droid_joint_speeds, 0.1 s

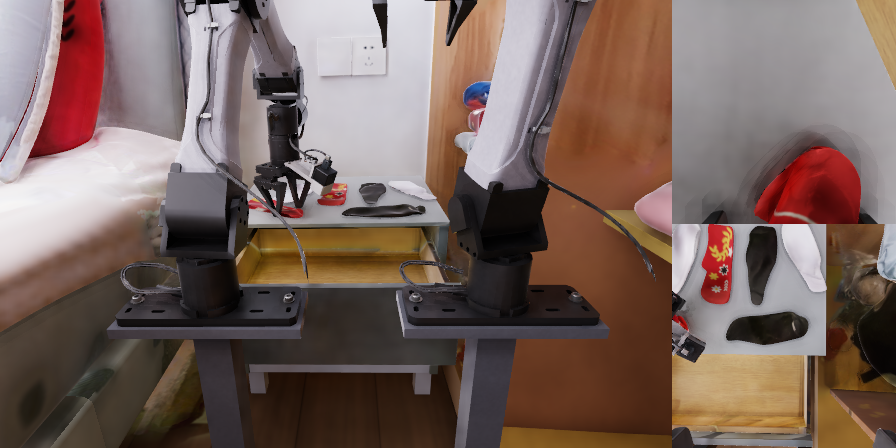R joints 16 77 99 -84 8 14, 276 -101 634, 47 0 -88, 1 -100 0, 92. L joints -5 118 82 -53 1 118, 376 126 337, 0 0 -100, -83 56 0, 63. Camera -409 -1 594, 93 4 -35, 3 -100 -3

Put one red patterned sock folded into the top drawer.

[0.00, 0.00, 0.00, 0.00, 0.00, 0.00, 0.00, 0.00, 0.00, 0.00, 0.00, 0.00, -0.01, 0.40]
